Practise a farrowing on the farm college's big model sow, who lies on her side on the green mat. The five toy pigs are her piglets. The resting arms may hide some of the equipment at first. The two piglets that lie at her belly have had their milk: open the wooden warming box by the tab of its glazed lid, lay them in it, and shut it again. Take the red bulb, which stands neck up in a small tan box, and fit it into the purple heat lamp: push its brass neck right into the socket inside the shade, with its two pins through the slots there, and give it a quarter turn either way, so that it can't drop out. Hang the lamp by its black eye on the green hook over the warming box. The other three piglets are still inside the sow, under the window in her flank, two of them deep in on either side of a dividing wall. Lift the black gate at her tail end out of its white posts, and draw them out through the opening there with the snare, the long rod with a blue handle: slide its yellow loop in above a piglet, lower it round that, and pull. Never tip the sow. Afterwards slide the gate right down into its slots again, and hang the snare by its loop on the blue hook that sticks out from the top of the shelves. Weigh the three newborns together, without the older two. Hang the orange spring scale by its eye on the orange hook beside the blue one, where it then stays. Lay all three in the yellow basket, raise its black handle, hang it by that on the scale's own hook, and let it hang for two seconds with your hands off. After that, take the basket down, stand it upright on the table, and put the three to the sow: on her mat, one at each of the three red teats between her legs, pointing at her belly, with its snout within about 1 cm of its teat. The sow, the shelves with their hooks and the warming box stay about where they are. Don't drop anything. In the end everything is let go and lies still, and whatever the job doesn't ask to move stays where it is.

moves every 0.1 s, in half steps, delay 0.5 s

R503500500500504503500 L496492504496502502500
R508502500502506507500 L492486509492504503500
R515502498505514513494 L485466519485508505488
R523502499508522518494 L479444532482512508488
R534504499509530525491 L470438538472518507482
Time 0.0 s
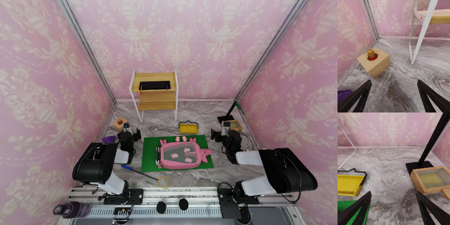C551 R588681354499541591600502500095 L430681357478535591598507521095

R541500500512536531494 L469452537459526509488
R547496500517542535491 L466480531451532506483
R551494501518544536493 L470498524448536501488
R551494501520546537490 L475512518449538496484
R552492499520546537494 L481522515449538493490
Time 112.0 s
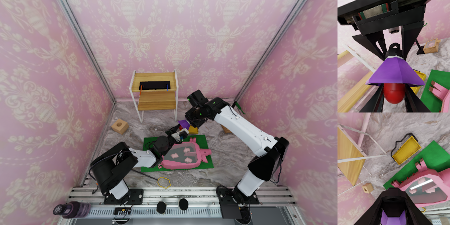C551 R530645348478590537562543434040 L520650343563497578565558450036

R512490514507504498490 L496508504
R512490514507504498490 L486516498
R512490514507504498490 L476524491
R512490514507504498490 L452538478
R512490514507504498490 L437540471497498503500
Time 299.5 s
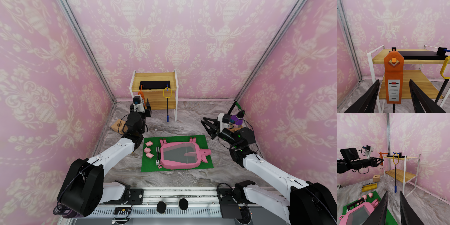C551 R545627338422488562562501578025 L460621371497490599600500503062

L498522414
L494514427
L491530440488502508500
L491552451477506516500
L496580458463514525500
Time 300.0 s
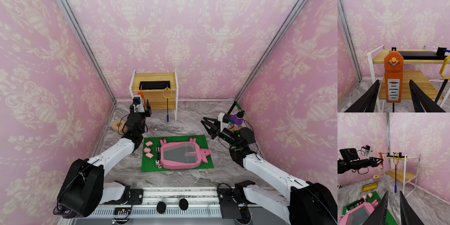C551 R545627338422488562562501578025 L461622369497490599600500503062

L499588466457522531500
L503596476453528536500
L506608479449532537500
L512608475448534539500
L515600473449536537500
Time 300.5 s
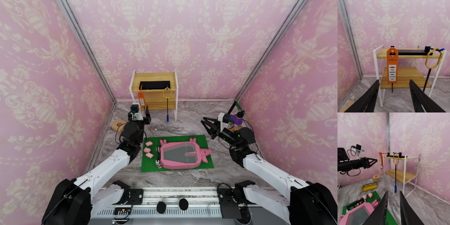C551 R545627338422488562562501578025 L461622357501490600600500499062

L514586470453538536500
L514576467456538533500
L511576464456538533496
L513578463455538534500
L511584464455538534500
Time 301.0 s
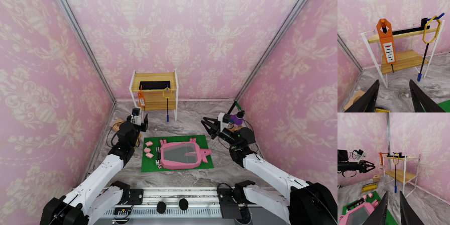C551 R545627338422488562562501578025 L460634353515516598597515483062

L510588463452536534500
L507588460453536533500
L505584459453536533500
L501580457456536533500
L503578456455536531500
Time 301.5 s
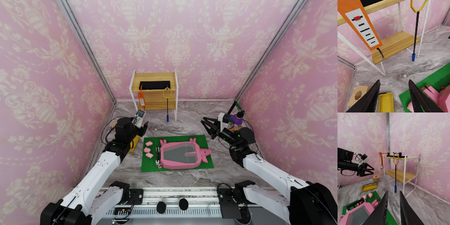C551 R545627338422488562562501578025 L461645350528542586588525459059

L500578453455536531500
L500576453455536531500
L498574452455536531500
L498572449455536531500
L498568449456534530495
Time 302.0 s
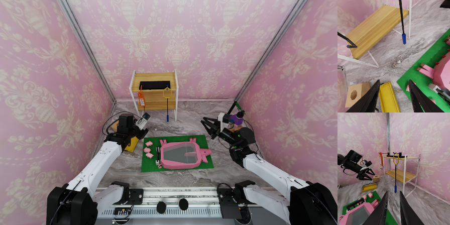C551 R545627338422488562562501578025 L463657348533567567573527437059

L495564446457532529495
L494558448460530528500
L492554449463528528500
L490548452464526527500
L490544455467522524500
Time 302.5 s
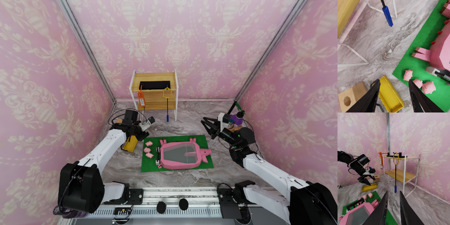C551 R545627338422488562562501578025 L463669345531585542555521419058

L488532457474518519500
L488528457477516516500
L489524459477514516500
L490522464478512515500
L491524462478512515500
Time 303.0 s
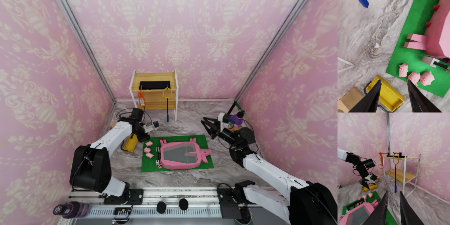C551 R545627338422488562562501578025 L464678342524595522539511409055

L490524461478512515500
L491522462479512514500
L490520464479510514500
L490514464482508511500
L489510465483506509500
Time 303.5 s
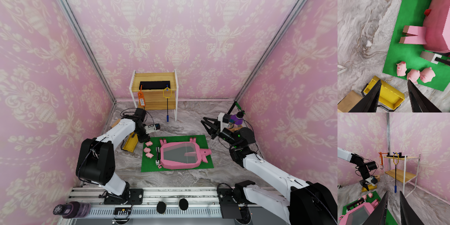C551 R545627338422488562562501578025 L463681340519597513532507405055

L490508466485506508500
L490508466485504508500
L490510466485504508500
L490510466485504508500
L490510466485504508500
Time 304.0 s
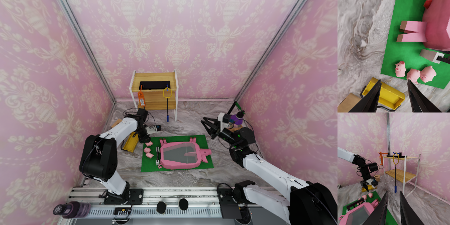C551 R545627338422488562562501578025 L464684340516598509528504404055

L490510466486504506500
L492508468486504506500
L492508468486504506500
L492508468486504506500
L492508468486504506500
L492508468486504506500
L492508471488504508500
L495508476490502505500
L495506485493502505500
L497504489
L495504490
